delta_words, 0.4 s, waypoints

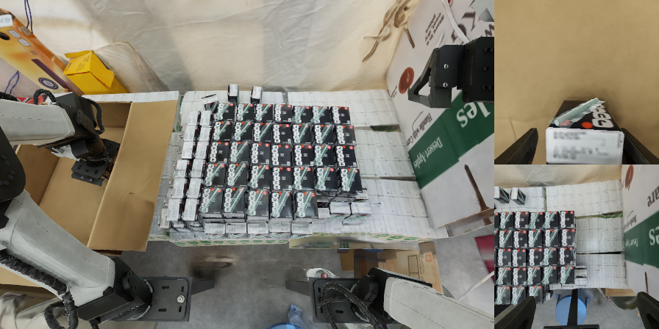R 283 250 230, 1 89 46, 100 0 -3, 94. L -408 587 270, -32 95 4, 21 2 98, 76. Camera 642, -1 90 43, 100 1 0

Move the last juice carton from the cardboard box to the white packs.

R right 0 tipaway 0 L left 2 up 1 away 5 tipaway 1 cw 1 open 1
